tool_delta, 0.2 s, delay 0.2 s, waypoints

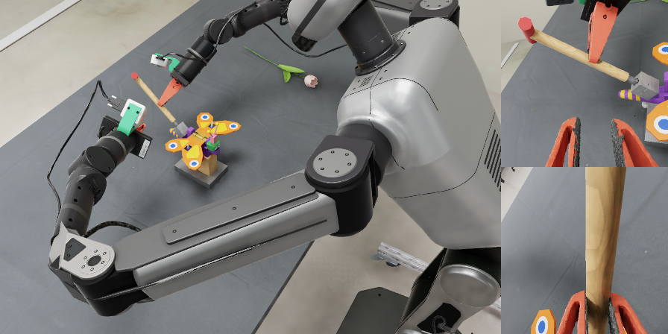R -224 802 950, -63 50 -59, -19 64 75, 13. L -258 744 804, 14 38 92, 89 35 -28, 18. Camera 983, 0 74 67, 100 0 0

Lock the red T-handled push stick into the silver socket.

R494501501498500500487 L501500500500500500501
